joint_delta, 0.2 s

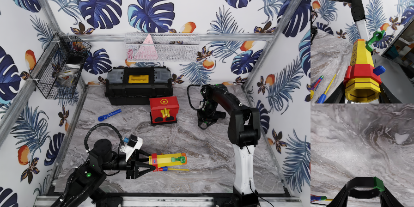R joints 10 131 111 -79 -7 8, 397 -213 65, -18 8 -98, 2 -100 -9, 48. L joints -31 32 23 -3 57 -16, 108 73 260, 3 -99 -12, -90 -8 44, 48. Camera -122 54 900, 63 1 -78, 1 -100 0

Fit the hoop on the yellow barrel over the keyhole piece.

R522332366623404339456 L500500500500500500489
